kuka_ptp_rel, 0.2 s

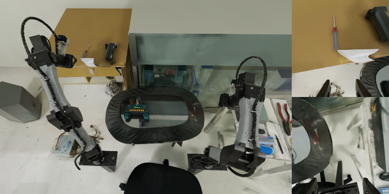R joints -17 72 82 -83 -1 -3, 233 -376 246, 30 -7 -95, -24 -97 0, 64. L joints 27 105 133 -77 26 26, 411 434 378, 73 -12 -67, -16 -99 0, 38. Camera -191 14 977, 54 3 -84, 4 -100 -2

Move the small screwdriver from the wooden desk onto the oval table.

R: PTP_REL {A1 0.13, A2 -0.15, A3 -0.25, A4 0.14, A5 0.04, A6 0.13}
R: GRIP(64.4)
L: GRIP(37.5)
